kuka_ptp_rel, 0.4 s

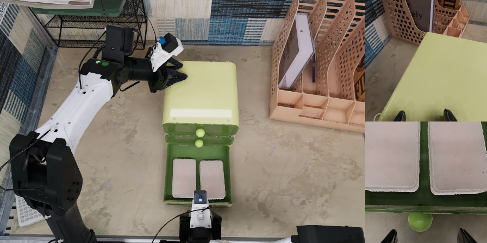R joints 91 108 63 -49 41 92, 107 2 51, 65 -3 -76, 0 -100 3, 61. L joints -14 111 95 -27 50 36, 456 60 239, 26 -86 -43, -96 -30 1, 35. Camera 10 40 858, 43 2 -90, 2 -100 -1

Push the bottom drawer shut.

R: PTP_REL {A1 -5.91, A2 1.14, A3 -4.55, A4 13.79, A5 8.91, A6 -10.06}
R: GRIP(60.1)
L: GRIP(35.5)
